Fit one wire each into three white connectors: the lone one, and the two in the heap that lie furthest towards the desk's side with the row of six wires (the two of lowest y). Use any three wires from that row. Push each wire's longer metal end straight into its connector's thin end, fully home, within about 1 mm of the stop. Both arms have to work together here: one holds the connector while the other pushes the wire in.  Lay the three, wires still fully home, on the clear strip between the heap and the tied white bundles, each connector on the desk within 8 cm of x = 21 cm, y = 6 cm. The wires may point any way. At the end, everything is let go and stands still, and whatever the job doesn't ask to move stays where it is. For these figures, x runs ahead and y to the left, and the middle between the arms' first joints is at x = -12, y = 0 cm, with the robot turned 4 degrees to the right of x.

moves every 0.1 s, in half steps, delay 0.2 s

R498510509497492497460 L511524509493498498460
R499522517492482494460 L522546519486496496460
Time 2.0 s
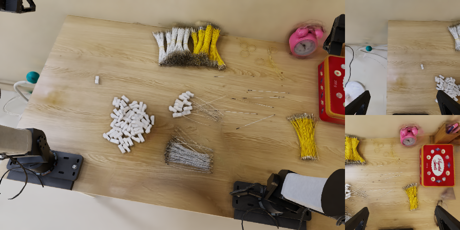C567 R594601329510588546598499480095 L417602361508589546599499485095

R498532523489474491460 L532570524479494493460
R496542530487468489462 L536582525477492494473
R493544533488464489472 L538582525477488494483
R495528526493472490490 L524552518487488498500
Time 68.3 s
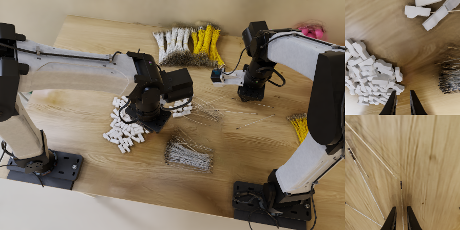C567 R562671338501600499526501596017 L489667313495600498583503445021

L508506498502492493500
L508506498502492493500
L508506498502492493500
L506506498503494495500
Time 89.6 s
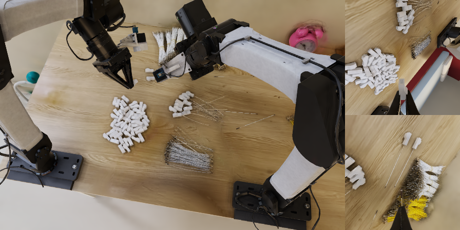C567 R513651356476588541455453576000 L477645335548573452560432457009

R407426495529466523500 L507472490500504485492
R417432486524470520500 L506476490501502487492
R431438484519474517500 L506476492499500490492
R443444483517478516500 L506478492499500490492
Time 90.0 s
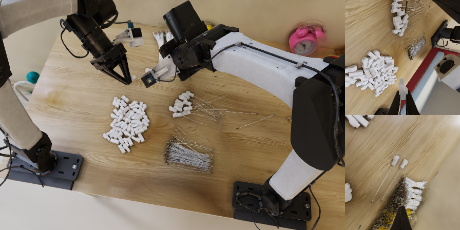C567 R502648355465583543448444564000 L477643336553570452555428457009

R451446483515482515500 L505480495500500492492
R456448485514484513500 L503484497
R461446488514486513500 L501492498
R464446491514488513500
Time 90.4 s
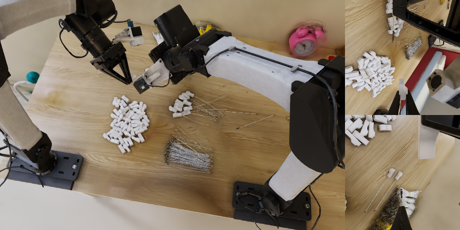C567 R495647352459581542444442559000 L478641335555567451552426457009

R467446493514488513500
R466446491514488513500
R466446491514488513500
R469448494514490513500
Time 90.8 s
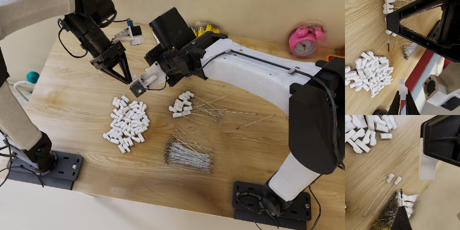C567 R493647350457581541442441556000 L478641334556567451551426457009

R475448499512492513500
R480448502512492511500
R482450501512494511500
R482450501512494511500
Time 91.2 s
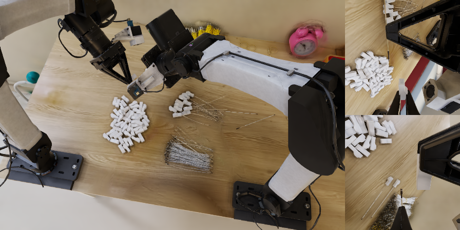C567 R491647349456580540442440555000 L478641334556567451551426457009

R482450501512494511500
R484452502512494511500
R487460504509496510500
R491474505506498507500
R493488504
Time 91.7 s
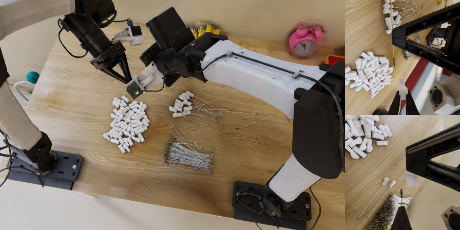C567 R490643348453577542442437552000 L478641334556567451551426457009

R497494503
R497496503
R499498502
hold
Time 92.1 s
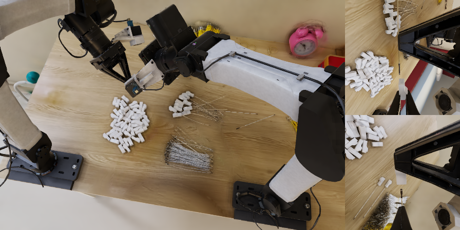C567 R489641349451576543443435550000 L478641334556567451551426457009

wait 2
R497500497501494498500
R491502492503488497500
R494502493501488498500
R496504493499492498500
